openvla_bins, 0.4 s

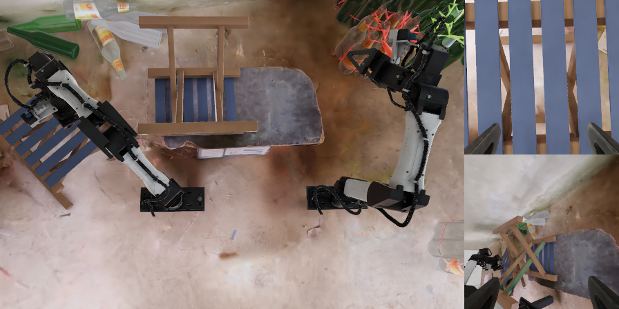R 338 -251 1027, -63 -51 58, 62 12 77, 92. L -549 -118 1212, -41 46 79, -67 -74 9, 88. Camera 1290, 9 -20 -98

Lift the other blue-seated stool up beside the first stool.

128 128 128 128 128 128 247 129 128 127 128 128 129 241
